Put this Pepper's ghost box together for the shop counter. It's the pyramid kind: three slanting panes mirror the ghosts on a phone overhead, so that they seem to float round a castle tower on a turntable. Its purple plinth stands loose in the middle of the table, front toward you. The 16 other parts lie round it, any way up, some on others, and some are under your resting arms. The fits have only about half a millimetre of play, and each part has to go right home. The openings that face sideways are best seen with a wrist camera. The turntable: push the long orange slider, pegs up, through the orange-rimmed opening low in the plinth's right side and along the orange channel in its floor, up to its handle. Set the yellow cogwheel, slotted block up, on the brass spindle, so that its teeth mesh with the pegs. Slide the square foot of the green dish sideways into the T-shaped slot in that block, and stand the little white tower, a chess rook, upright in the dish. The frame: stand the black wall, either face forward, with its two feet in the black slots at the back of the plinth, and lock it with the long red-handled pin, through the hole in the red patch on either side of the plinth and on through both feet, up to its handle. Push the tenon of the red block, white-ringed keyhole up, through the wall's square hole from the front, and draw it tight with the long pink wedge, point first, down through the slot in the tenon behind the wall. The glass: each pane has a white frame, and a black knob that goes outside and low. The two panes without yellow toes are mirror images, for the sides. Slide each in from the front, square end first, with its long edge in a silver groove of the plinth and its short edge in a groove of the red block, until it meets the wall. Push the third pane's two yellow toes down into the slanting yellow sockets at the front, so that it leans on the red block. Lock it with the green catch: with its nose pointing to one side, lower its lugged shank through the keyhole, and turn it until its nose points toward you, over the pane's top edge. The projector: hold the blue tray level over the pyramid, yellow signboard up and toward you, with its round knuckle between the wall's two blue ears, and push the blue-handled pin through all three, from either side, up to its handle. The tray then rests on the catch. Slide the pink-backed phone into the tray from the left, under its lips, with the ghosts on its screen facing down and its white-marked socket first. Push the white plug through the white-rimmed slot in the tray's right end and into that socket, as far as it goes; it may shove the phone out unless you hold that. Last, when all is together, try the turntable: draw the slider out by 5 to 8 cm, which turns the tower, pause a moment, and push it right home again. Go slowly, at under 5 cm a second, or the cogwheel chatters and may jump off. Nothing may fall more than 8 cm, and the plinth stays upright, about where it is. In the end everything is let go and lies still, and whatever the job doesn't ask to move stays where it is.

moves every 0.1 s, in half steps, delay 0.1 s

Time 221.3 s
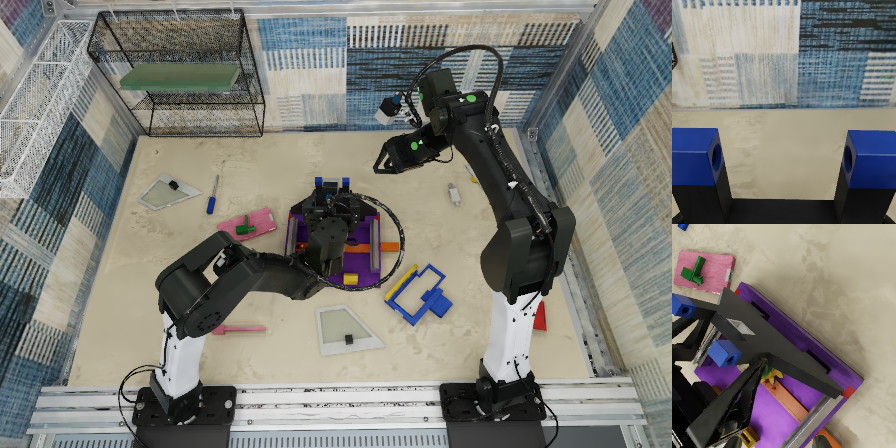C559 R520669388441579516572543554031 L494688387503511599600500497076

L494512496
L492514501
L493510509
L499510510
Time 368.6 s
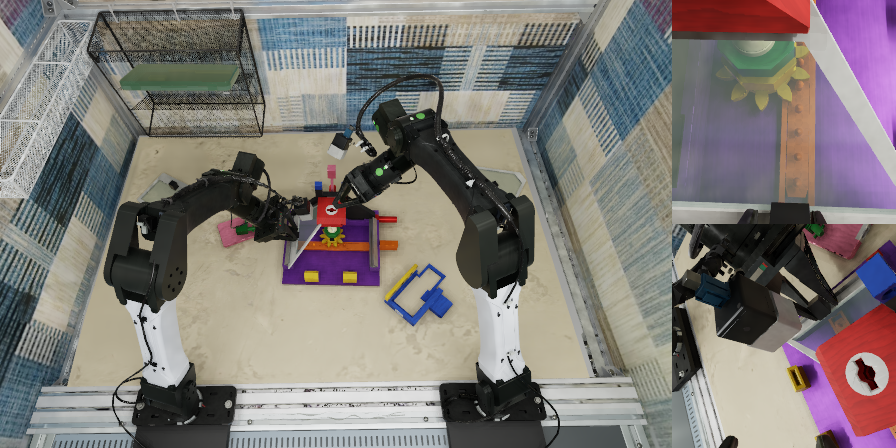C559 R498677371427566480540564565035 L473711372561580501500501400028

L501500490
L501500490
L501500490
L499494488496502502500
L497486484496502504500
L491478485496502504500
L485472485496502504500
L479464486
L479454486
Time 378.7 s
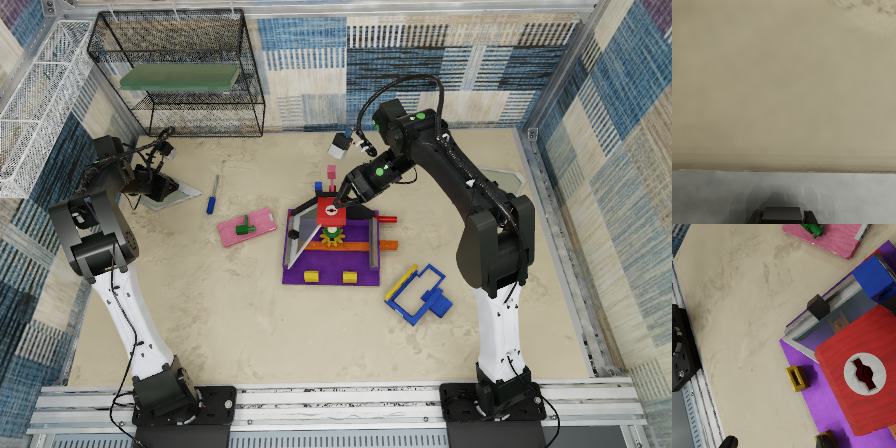C559 R499677372427566481541564565035 L386721417530580553587500451016

R565458515514510499500 L514444501502504500490
R570448505518508497500 L528442498504508498490
R576442504520508498500 L538436499506510498490
R582442500520508496500 L562430503508512497490
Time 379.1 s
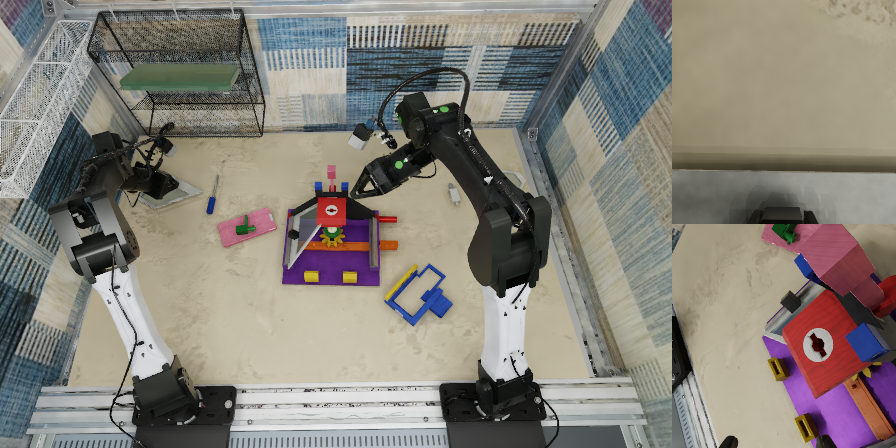C559 R507675375426566487544563564035 L386719417531580551587499450016

R584448499519510493500 L580424504510512495490
R583454494517510491500 L596422504511512493490
R559466491513506493500 L576430504509508493490
R533476489510502495500 L572432504509506491490
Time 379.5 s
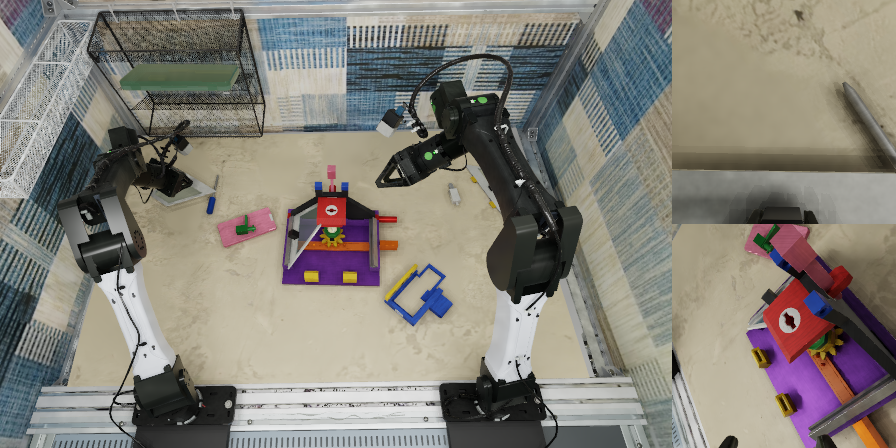C559 R521666378427568498550556566035 L399717417535581548583497444016

R513488487506498496500 L572436500509504491490
R507492489504498496500 L583434494509504489490
R505490490 L566432497509504491490
R505490490 L572422502513504491490
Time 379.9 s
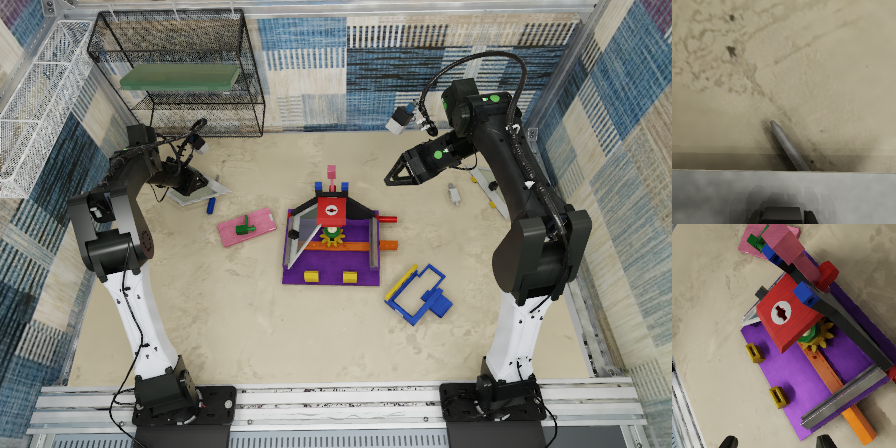C559 R524665378427569500552555566035 L410715416539580545580494441016

R505488492 L574418500515504491490
R502490494 L581414494515504491490
R500494496 L564420499515504493490
L558408501520506496490
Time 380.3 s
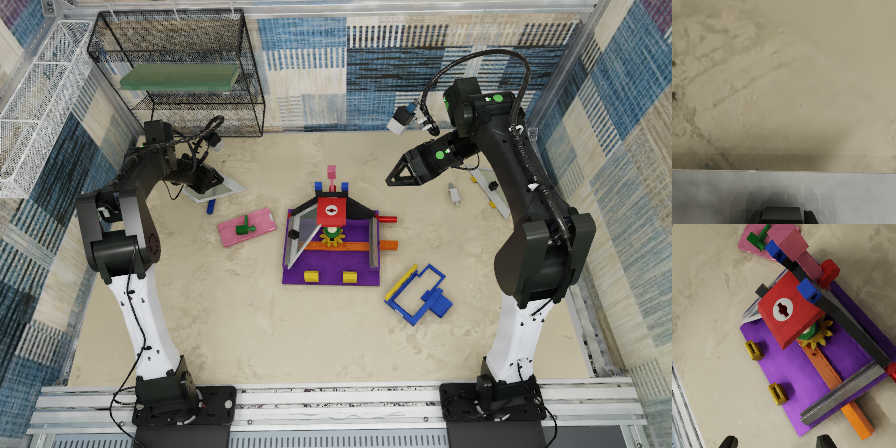C559 R525664376428569501552553567035 L421711415542579545578493438016

L552398498524504498490
L557388492528506500490
L542396497526504500490
L546392500528504502490
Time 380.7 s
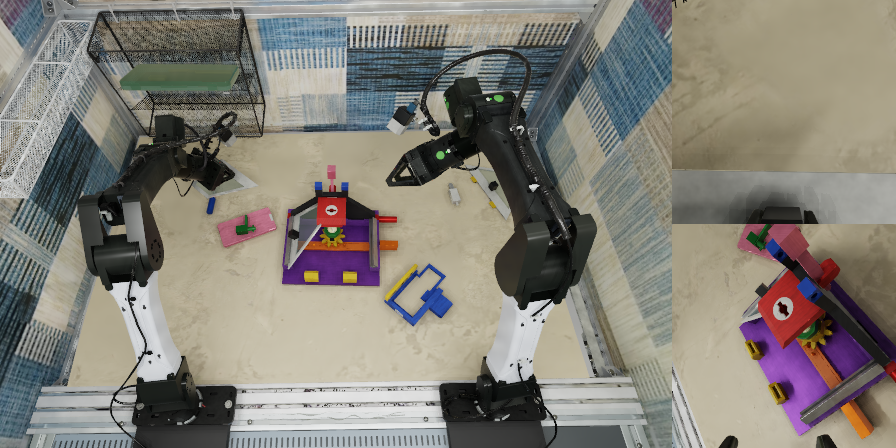C559 R525664376428570501552553567035 L429705414544577547576496435016

L544396497530504502490
L547394492530504502490
L539404495528502502490
L542398497530504500490
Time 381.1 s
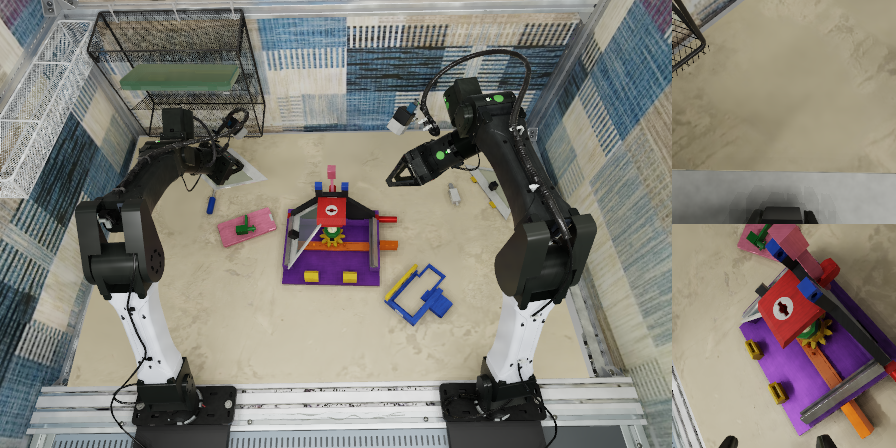C559 R525664376428570501552553567035 L438693413545572553572505431016

L546400498530506500490
L557398492530508500490
L547408494526506500490
L551406490526506498490
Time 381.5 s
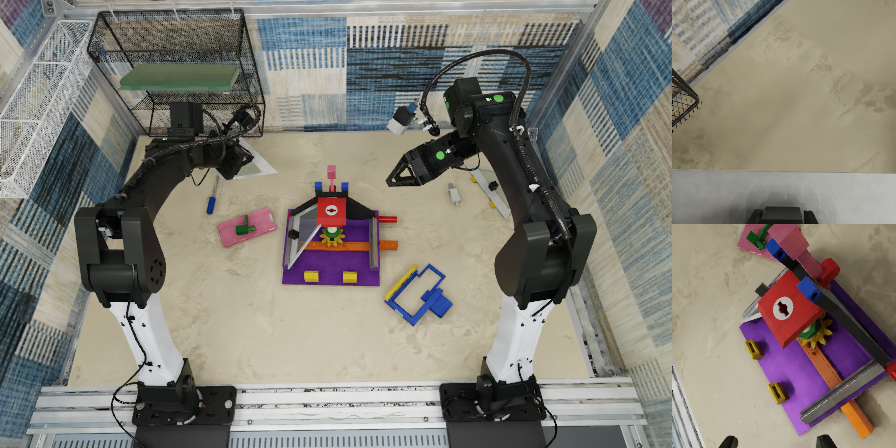C559 R525664376428570501552553567035 L446685412547567557568512428016

L551406490528506498490
L559402487530508496490
L549410488526506496490
L552410482527508494490
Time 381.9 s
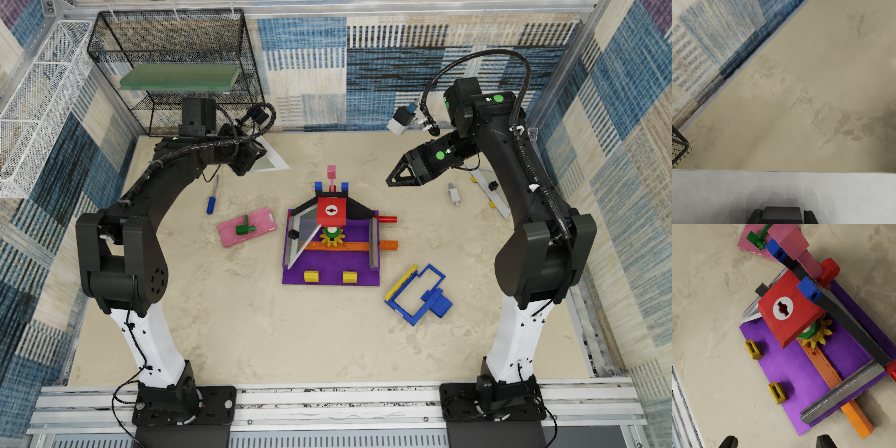C559 R525664376428570501552553567035 L456678411551563559564519425016

L552410476525508494490
L563408469525510492490
L550416474523508494490
L551422466521508492490
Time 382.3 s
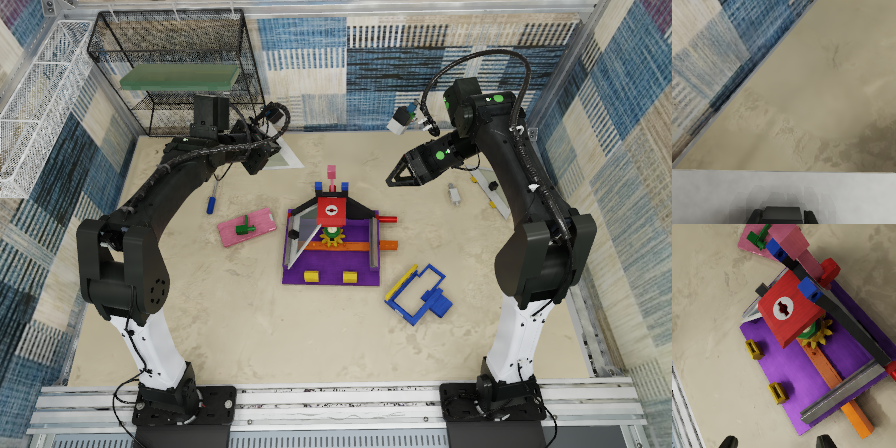C559 R525664376428570501552553567035 L465671407555559559559523423016

L549430458519508489490
L558434446517510487490
L550434456517510489490
L548432454515510487490
